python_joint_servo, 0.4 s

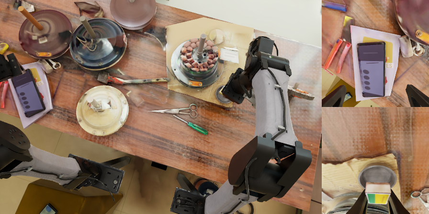R joints 1 121 100 -67 -3 107, 409 -177 57, 0 7 -100, -96 28 2, 31. L joints 56 109 96 -65 4 14, 233 535 124, 15 13 -98, 66 -75 0, 92. Camera 156 0 760, 19 5 -98, 29 -96 0
right.servo_j([0.025, 2.116, 1.739, -1.176, -0.054, 1.873])
right.gripper.move(0.031)
left.servo_j([0.983, 1.910, 1.682, -1.141, 0.061, 0.248])
left.gripper.move(0.092)

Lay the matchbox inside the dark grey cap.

right.servo_j([0.015, 2.125, 1.696, -1.122, -0.056, 1.869])
right.gripper.move(0.026)
